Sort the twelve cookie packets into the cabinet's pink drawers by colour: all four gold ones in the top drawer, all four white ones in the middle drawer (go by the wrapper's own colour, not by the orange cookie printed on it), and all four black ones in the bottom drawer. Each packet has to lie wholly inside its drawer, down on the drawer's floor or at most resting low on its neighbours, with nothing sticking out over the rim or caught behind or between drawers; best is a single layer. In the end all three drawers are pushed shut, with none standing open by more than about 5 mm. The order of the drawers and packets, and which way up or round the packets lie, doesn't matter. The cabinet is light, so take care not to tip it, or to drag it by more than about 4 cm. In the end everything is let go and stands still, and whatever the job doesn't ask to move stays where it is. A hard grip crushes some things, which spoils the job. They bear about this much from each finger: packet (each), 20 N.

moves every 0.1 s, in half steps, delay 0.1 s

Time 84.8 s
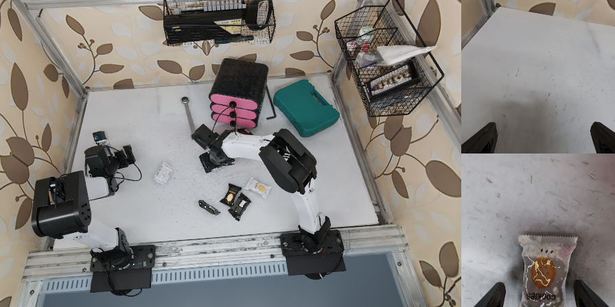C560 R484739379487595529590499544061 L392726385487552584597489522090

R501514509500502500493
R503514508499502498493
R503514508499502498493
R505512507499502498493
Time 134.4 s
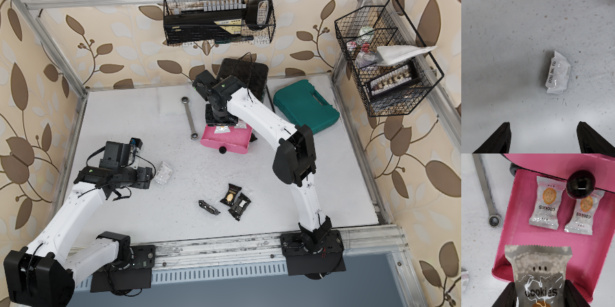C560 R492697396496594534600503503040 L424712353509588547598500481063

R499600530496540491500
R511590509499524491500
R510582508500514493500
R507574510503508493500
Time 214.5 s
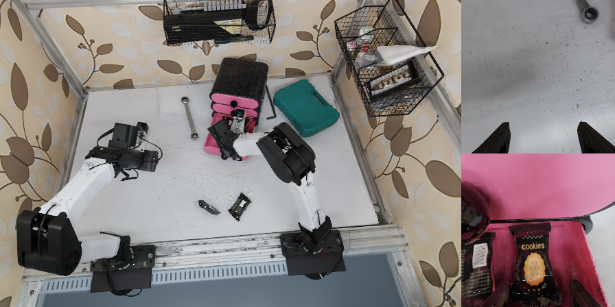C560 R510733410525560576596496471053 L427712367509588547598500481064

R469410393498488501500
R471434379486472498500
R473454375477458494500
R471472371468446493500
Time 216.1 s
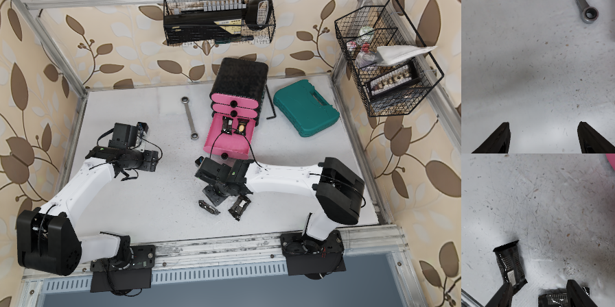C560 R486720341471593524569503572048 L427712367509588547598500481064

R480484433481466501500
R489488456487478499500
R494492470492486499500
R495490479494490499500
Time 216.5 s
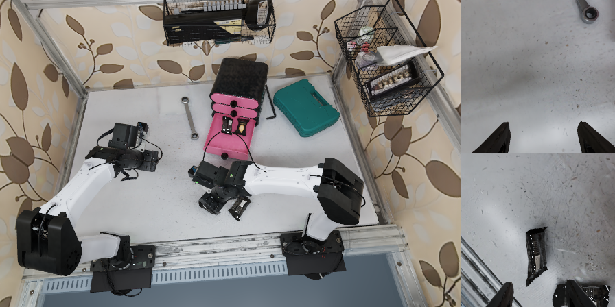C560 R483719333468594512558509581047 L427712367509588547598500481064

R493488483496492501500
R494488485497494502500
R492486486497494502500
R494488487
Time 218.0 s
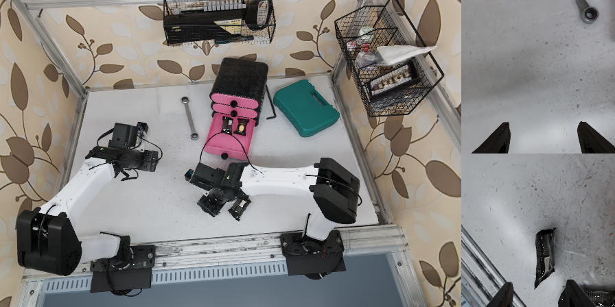C560 R481722331468594508555511583047 L427712367509588547598500481064

R483562507501506502500
R481546508501506504495
R484540509502506506495
R490530507502506503493
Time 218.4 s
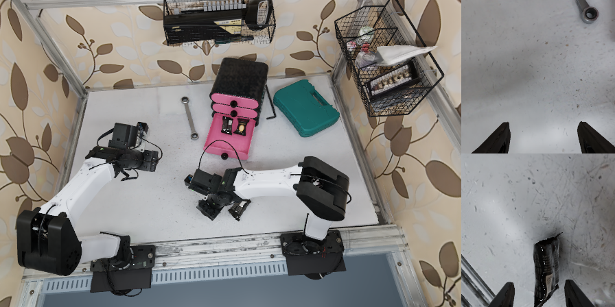C560 R480729331469595508555511582045 L427712367509588547598500481064

R495522506501504502493
R496516505501504502493
R499514506500504500494
R501514504502504499493
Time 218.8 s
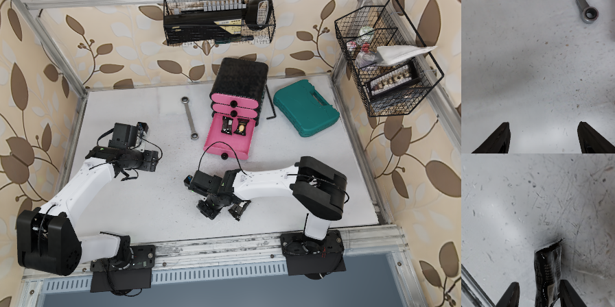C560 R479731331467594509556512582035 L427712367509588547598500481064

R502516503500504497493
R504514502500504497493
R504510502500504497495
R504504502502502499495
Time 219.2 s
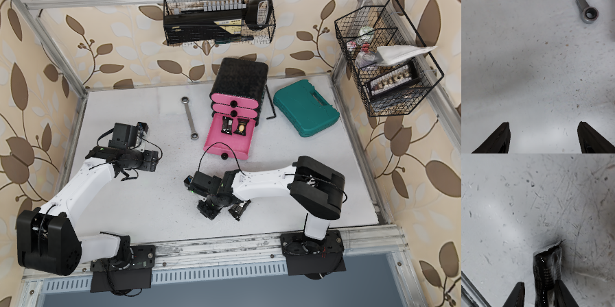C560 R479733331468594509556512582025 L427712367509588547598500481064

hold
R501500502500500500495
hold
R500498500500500500494
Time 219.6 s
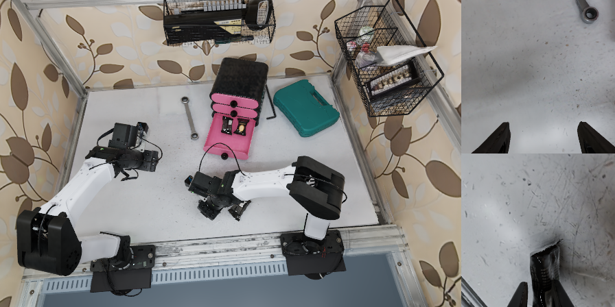C560 R479733332468594509557511581020 L427712367509588547598500481064

hold
R500498500500500500495
hold
hold
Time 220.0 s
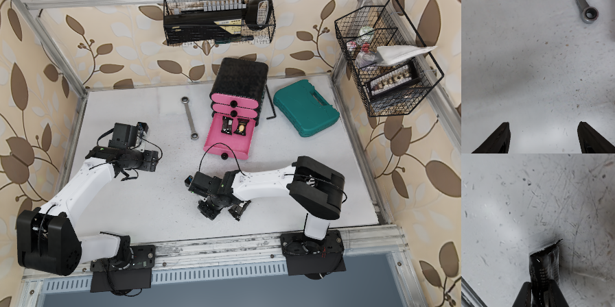C560 R479733332468594509557511581013 L427712367509588547598500481064

R500496500
R500486500
R500476500
R500460500
R498442501
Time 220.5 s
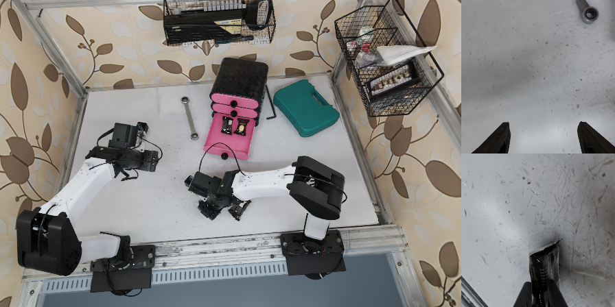C560 R479733331469595509557511581013 L427712367509588547598500481064

R496418501
R497402500
R502410499
R508428497
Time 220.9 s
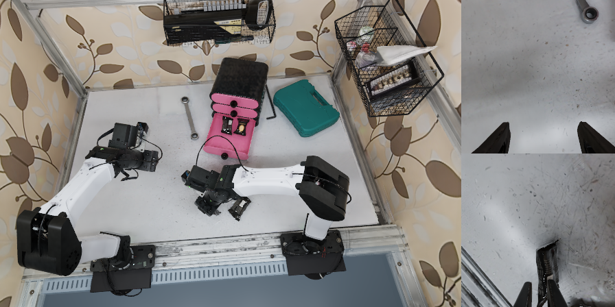C560 R477723332467594510557511581013 L427712367509588547598500481064

R514460495
R514478495
R509484496
R503482498
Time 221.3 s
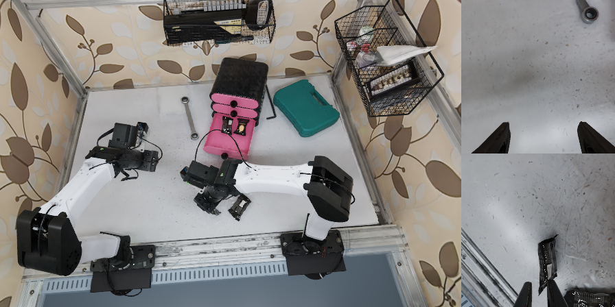C560 R478718332469595509557511581013 L427712367509588547598500481064

R502480499
R497480500
R497484500
R497492500
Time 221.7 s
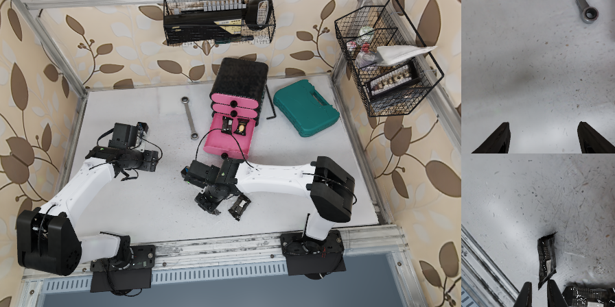C560 R479717332469595509557511581013 L427712367509588547598500481064

hold
hold
hold
R500502500500500500533
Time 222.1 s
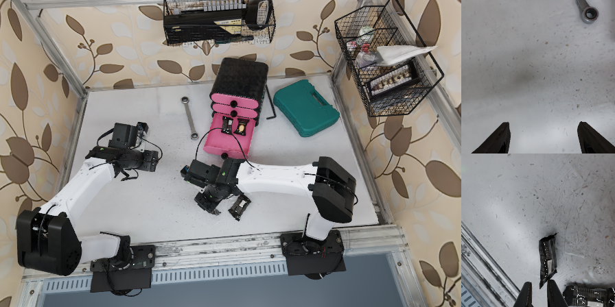C560 R479716331468594509557511581013 L427712367509588547598500481064

R500502500500500500533
R500502500500500500518
hold
hold
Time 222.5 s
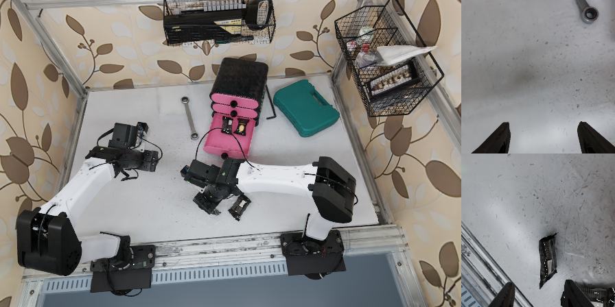C560 R479716331468594509557511581045 L427712368509588547598500481064

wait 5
R512522499
R522542497
R520562498
R507566503
R486560508502500506500
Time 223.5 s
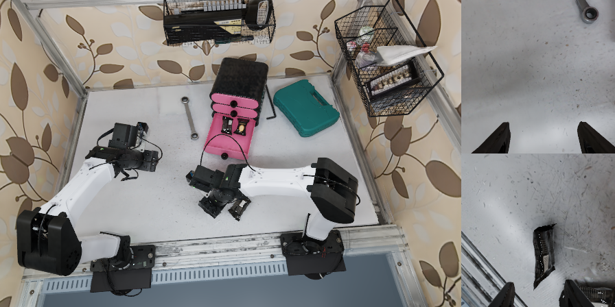C560 R483722330471595509557510581045 L427712368509588547598500481064

R478562511502500506500
R480560509
R484554509
R489532508501500502495
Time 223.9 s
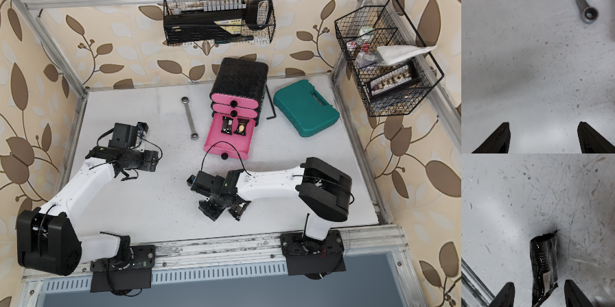C560 R481731331469595509557511581045 L427712368509588547598500481064

R490520507501500502495
R496514505500500500493
R501516504499500498494
R504516502499500498493
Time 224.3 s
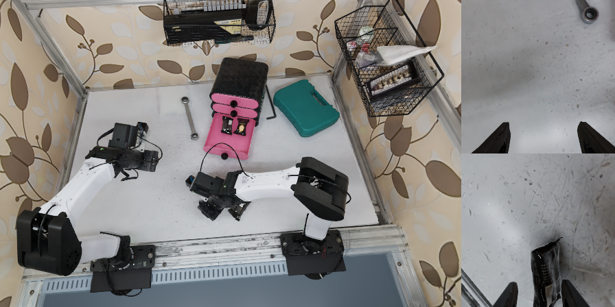C560 R480732331467594510557512581038 L427712368509588547598500481064

R504518502498500497493
R507516503499500496493
R504512502498500497495
R503504500499500498494
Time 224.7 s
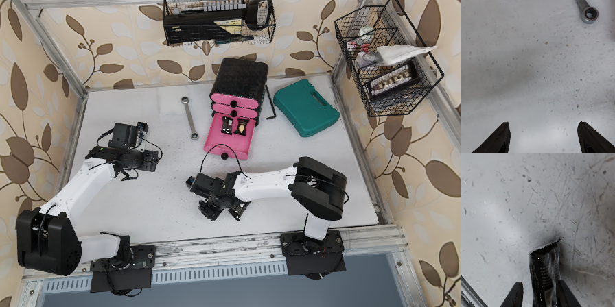C560 R480734331467594510557512581029 L427712368509588547598500481064

hold
R500500500500498500495
hold
R500500500500500500495
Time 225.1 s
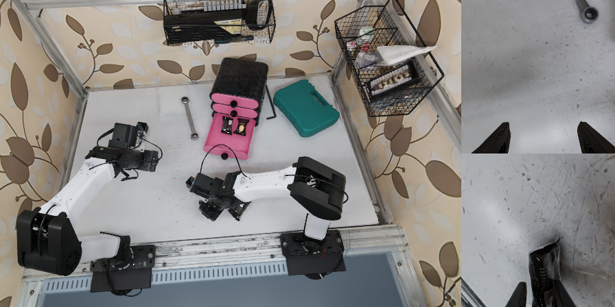C560 R480734331468594509557511581023 L427712368509588547598500481064

hold
R500500500500500500495
hold
R500500500500500500494
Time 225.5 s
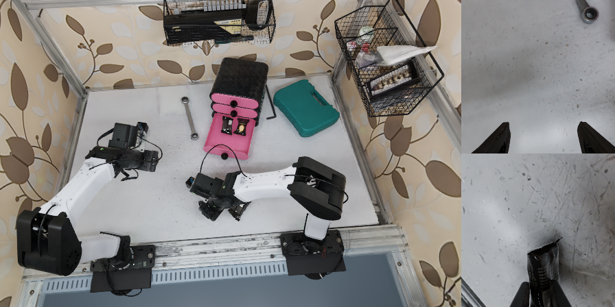C560 R480734331468594509557511582017 L427712368509588547598500481064

hold
R500500500500500500495
R500498500
hold
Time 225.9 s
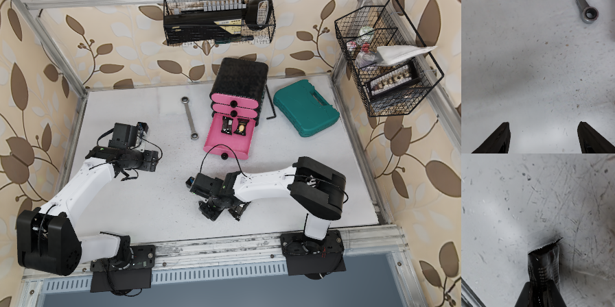C560 R480734331468594509557511582011 L427712368509588547598500481064

hold
R500488500
R500478500
R500460500
R500442500
R497418500
R496398501
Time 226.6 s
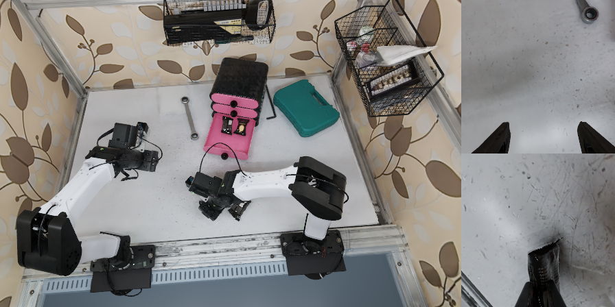C560 R480733331470595509557511582011 L427712368509588547598500481064

R500406500
R505422497
R513454494
R513472494
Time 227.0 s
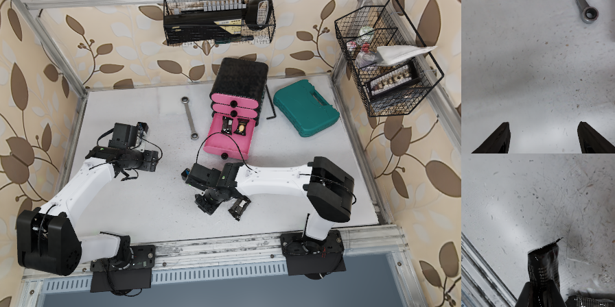C560 R478720332467594510557511582011 L427712368509588547598500481064

R508478497
R502476499
R497474500
R496476501
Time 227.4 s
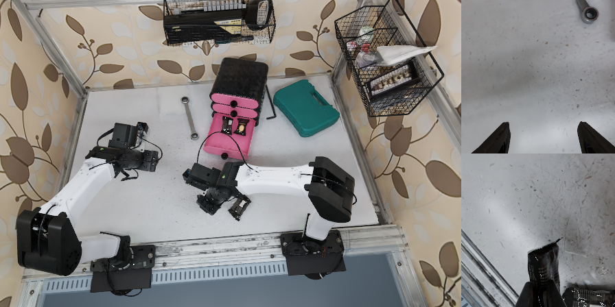C560 R480720331470595509557510582011 L427712368509588547598500481064

R496480501
R498492501
hold
hold
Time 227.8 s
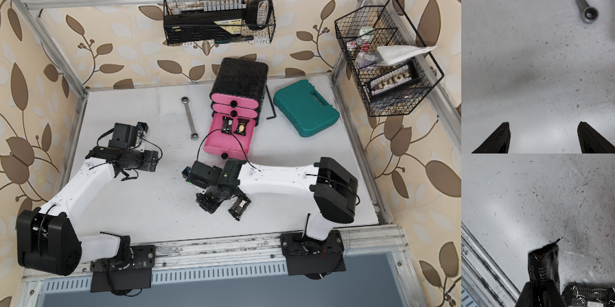C560 R480717331468594510557511582011 L427712368509588547598500481064

hold
R508500519501508494500
R515498538503516490500
R529492580506530481500
R542494612509544471500
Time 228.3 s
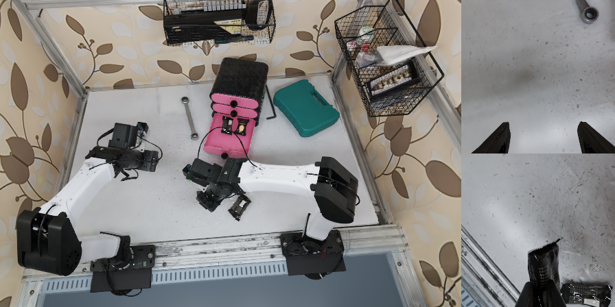C560 R480715334469594511560510580011 L427712368509588547598500481064

R559500640511556460500
R573504649512562455500
R584504654512566450500
R589502655512568448500
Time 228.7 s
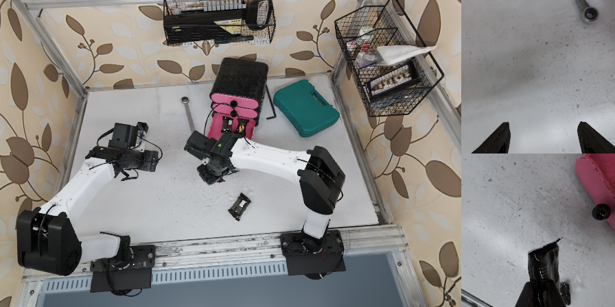C560 R485711356485596523580498560011 L427712368509588547598500481064

R587506649511568446500
R589512640510568444500
R583530611508558448500
R576542584505550452500
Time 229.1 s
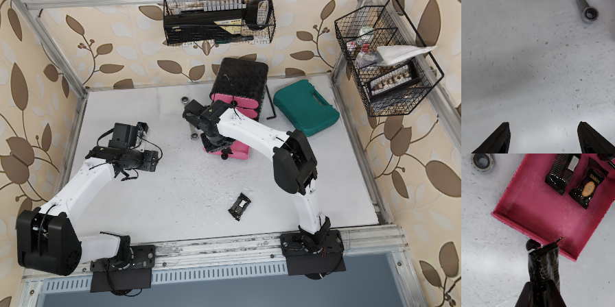C560 R493709383512595530594479528011 L427712368509588547598500481064

R566562556500538458500
R553574548500532466500
R544588542500520473500
R539594541499514478500
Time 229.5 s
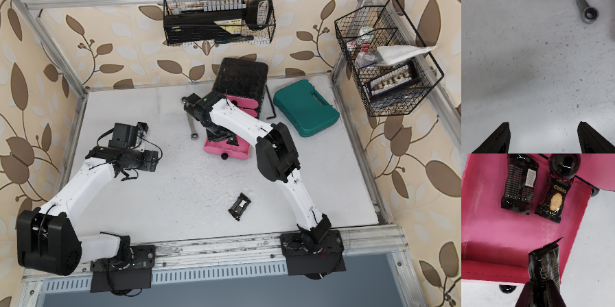C560 R499716394531591527593465510011 L427712368509588547598500481064

R531586537501508484500
R524580534502504489500
R520574525500502490500
R517568520500500490500
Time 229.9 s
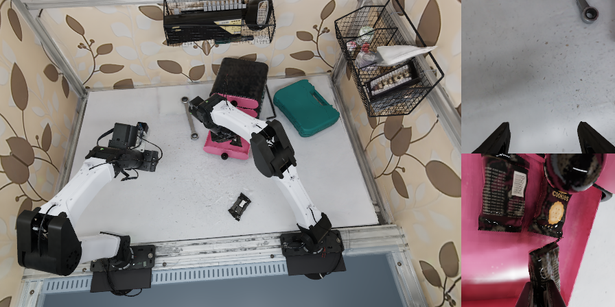C560 R502726399535590526593463505011 L427712368509588547598500481064

R516554513499498488500
R516544506498498487500
R517536503498498487500
R518534502498498487500
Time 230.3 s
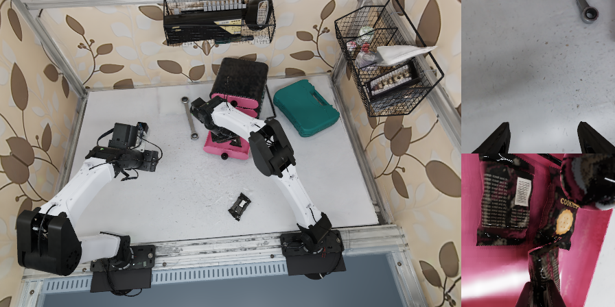C560 R502729401534590527593464504011 L427712368509588547598500481064

R519532499495498486510
R520532498495498486510
R518528497496500488519
R515518497496500491513
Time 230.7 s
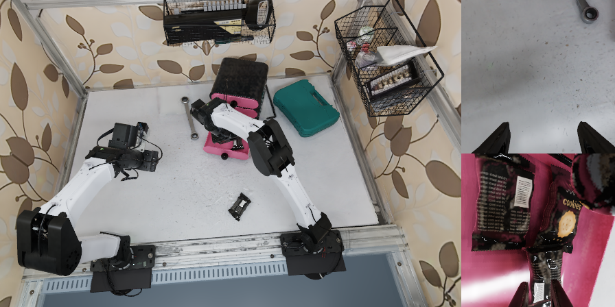C560 R503732402537589527592461505022 L427712368509588547598500481064

R507506500499500496511
R503498500499500498505
R502496499
hold
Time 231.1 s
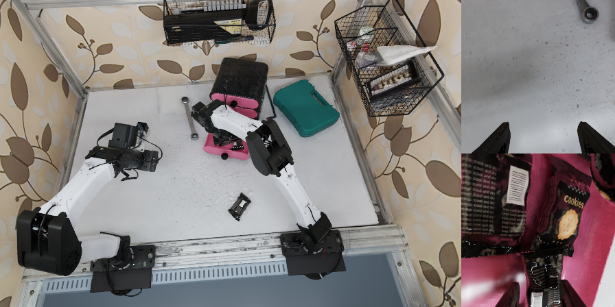C560 R504734402539588526591458505036 L427712368509588547598500481064

hold
hold
hold
hold
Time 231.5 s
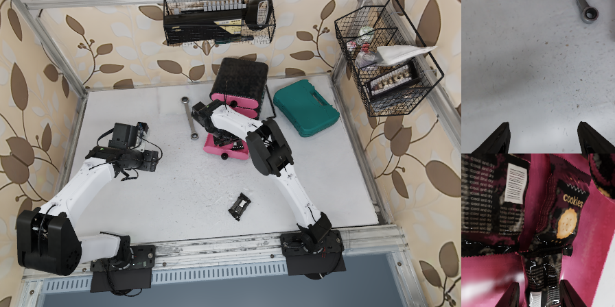C560 R504734401540588526590458505036 L427712368509588547598500481064

R497498500
R497498502
R497498502
hold
hold
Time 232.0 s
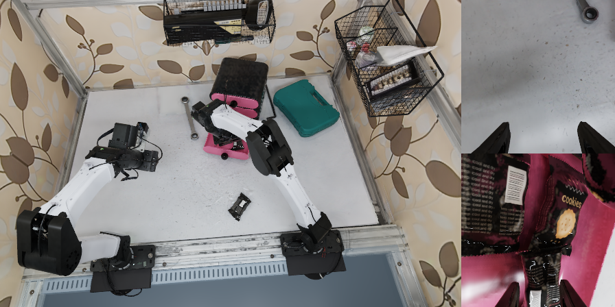C560 R504733401540588526591458505036 L427712368509588547598500481064

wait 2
R495486493
R490468490
R489452484
R488444476
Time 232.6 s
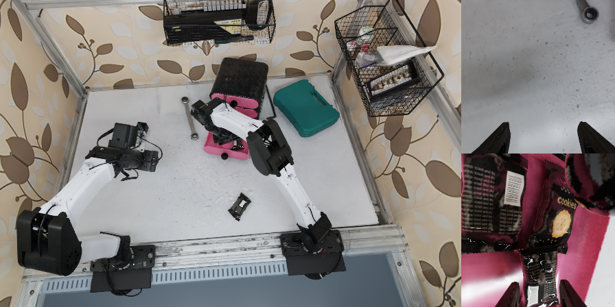C560 R504732402540588526591458505036 L427712368509588547598500481064

R494432453500502500500
R493416431501504502500
R492406395506514513500
R497400367512526521500
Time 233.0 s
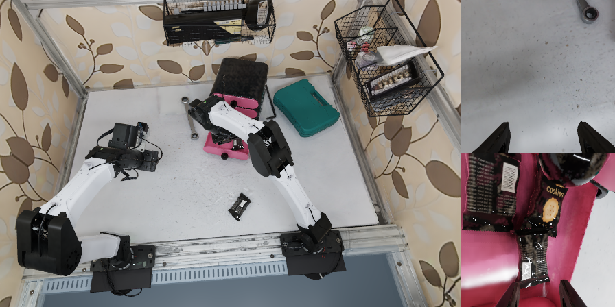C560 R504725397541588525590456505036 L427712368509588547598500481064

R503420344516538530500
R500442336518546536500
R499482335520552539511
R492508342523556543511
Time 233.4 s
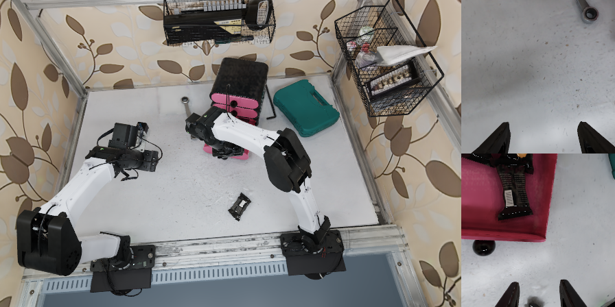C560 R505714376538589524593463493036 L427712368509588547598500481064

R489530349521558544516
R487540356522558546511
R484540377521554544513
R483536392519550541508
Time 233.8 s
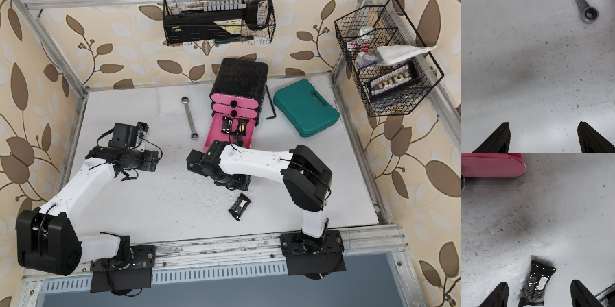C560 R507718350531592525593477471056 L427712368509588547598500481064

R483522424515542536507
R486514446511534529500
R489504471508524521500
R492498486504516517500
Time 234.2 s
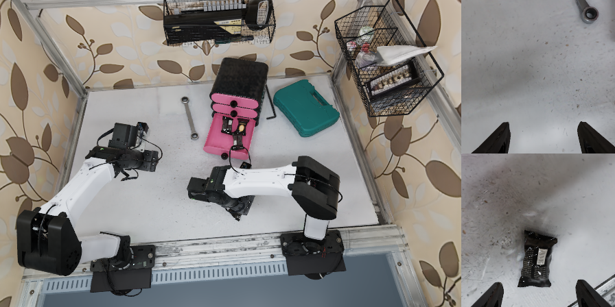C560 R506724335523593527587492452066 L427712368509588547598500481064

R496496491504508512500
R499494491501504509500
R500494490500502507500
R500494490500502507500
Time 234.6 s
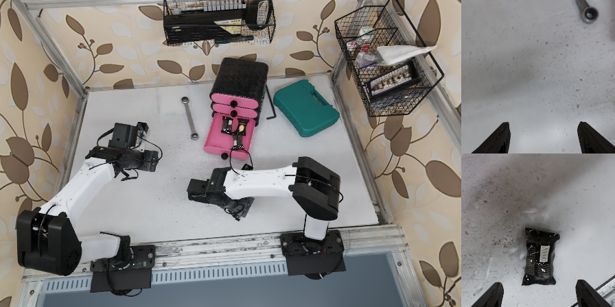C560 R506724334522594528585496448066 L427712368509588547598500481064

R500494493
R501496494
hold
hold
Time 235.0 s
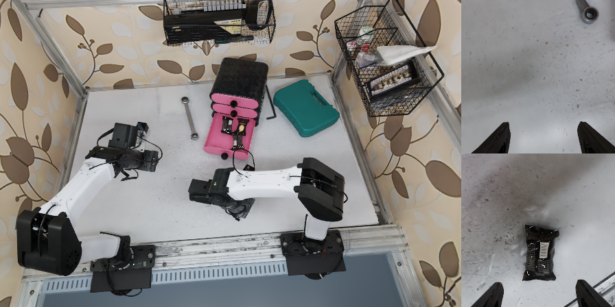C560 R505723333519594528585499447066 L427712368509588547598500481064

hold
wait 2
R503520505
R507538510
R509556513
